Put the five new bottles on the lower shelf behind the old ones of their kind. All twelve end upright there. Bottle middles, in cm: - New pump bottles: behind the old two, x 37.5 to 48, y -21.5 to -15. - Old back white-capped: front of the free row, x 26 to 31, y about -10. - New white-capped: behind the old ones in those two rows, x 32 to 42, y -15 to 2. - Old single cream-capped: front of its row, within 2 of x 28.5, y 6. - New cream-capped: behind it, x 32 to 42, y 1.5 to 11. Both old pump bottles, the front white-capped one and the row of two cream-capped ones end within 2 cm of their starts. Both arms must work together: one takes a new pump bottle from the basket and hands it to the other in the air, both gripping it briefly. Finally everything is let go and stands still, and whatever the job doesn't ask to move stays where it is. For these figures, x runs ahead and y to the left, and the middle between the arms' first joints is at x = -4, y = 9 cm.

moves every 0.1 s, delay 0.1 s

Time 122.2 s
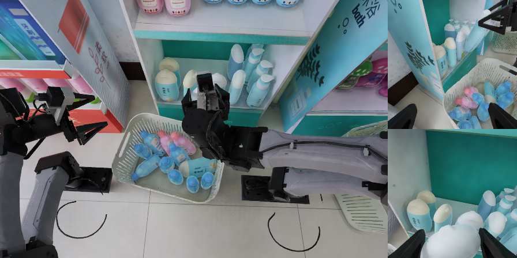C568 R508618331489522597599491513069 L437623318581531549551503414089

R502472502505501512490 L504491492498503496500
R502472502505501513490 L505491492497503495500
R501472501505501513490 L505491492497503495500
R501472501505501513490 L505491492496503495500
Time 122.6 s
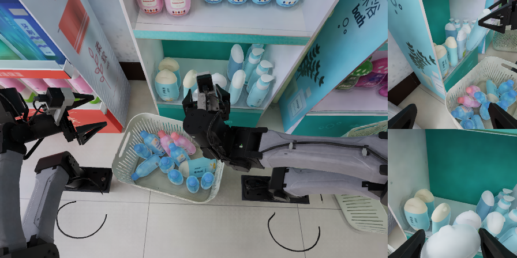C568 R508619332490522597599489513069 L437623318581531550551505414089

R501474500504501512490 L505491492496503495500
R501478500504501510490 L504493493496502495500
R500485501503501507490 L504497494496502496500
R499491501502501504490 L503500496496501497500
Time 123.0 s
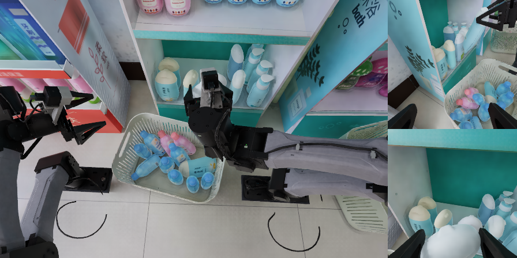C568 R508614332488518598599497513069 L437621317583529548549504413089

R499495501 L502500497498501498500
R500497500
R500498500
hold
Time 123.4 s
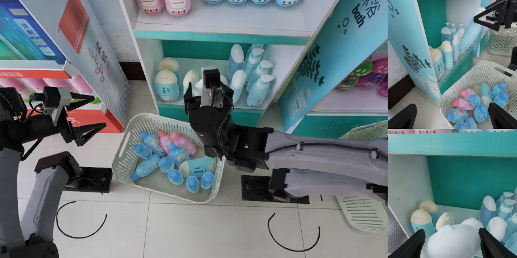C568 R509612332489516598599500512069 L438621316584528546548500412089

hold
R499498500
hold
hold
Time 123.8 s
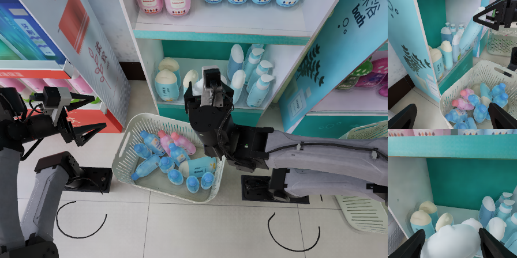C568 R508612332489516598599500511069 L438621316584528546548500412089

hold
R499502500
R499502500
hold
R499493503503499500490 L502509504497499504500
R498484507508498502490 L505518508495498507500
R497481511511497502490 L513523509494499509500
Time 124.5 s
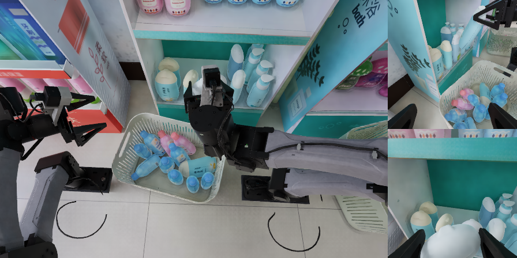C568 R508610332489515598599499512069 L439621315584530545547499412089

R497485514512497501490 L518527512493498509500
R497493513511496499490 L522528514491498509500
R495498512510495498490 L524528517491497510500
R494501508508494499490 L517523519493494508500
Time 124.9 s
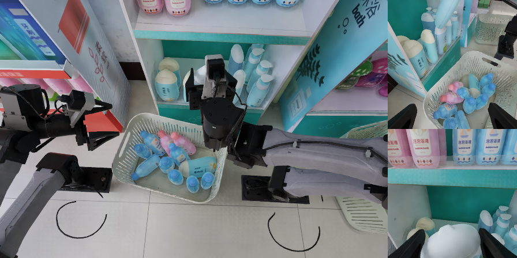C568 R510604337491503600600501509069 L448628312586541530535495406089

R495501508508494500490 L519526519494494509500
R495502509508494500490 L523527516495496509500
R495504509508494499490 L523524512497499508500
R495505510508494499490 L528520513498499508493
